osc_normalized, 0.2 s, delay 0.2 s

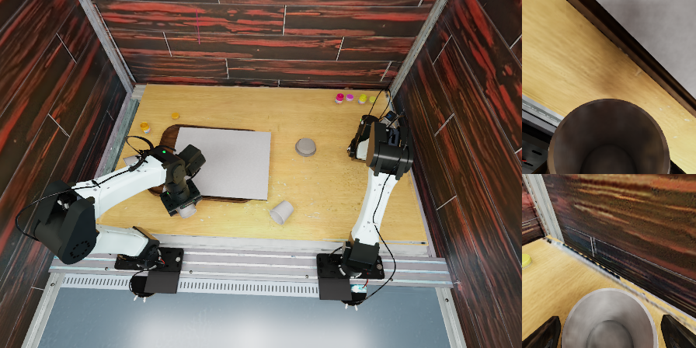R 516 -506 44, 60 -75 -29, -78 -63 0, 88. L 151 210 73, -5 2 -100, 61 -79 -5, 58. Camera -190 -31 886, 50 1 -86, 3 -100 1

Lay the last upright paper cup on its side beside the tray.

[0.002, 0.001, -0.002, 0.000, 0.000, 0.000, -0.94, -0.032, -0.197, -0.073, -0.024, -0.022, 0.060, -0.21]
